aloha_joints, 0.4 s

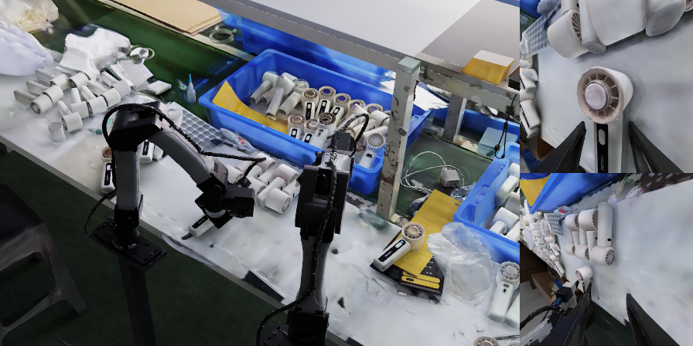R joints 24 101 75 -36 -30 33, 346 -41 135, 16 62 -77, 3 -78 -62, 50. L joints -54 96 45 -43 -39 -46, 222 165 37, 48 42 -77, -3 -87 -49, 57. Camera -778 -762 1313, 61 47 -64, 61 -79 0
[-0.943, 1.672, 0.783, -0.759, -0.689, -0.804, 0.61, 0.423, 1.771, 1.302, -0.626, -0.527, 0.577, 0.54]

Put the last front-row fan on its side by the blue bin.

[-0.916, 1.697, 0.752, -0.688, -0.691, -0.766, 0.62, 0.423, 1.771, 1.302, -0.626, -0.527, 0.577, 0.53]
